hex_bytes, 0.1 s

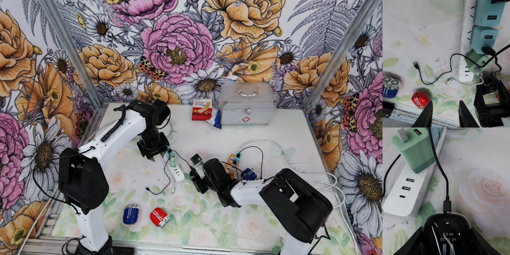R 16 807 391, -50 64 58, 75 -2 66, 57. L -137 684 403, 6 100 -7, 88 -2 47, 31. Camera 836, -1 78 62, 100 1 0

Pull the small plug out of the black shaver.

8148077DF7968DA83E8577D191081A7FC8027F6A5F
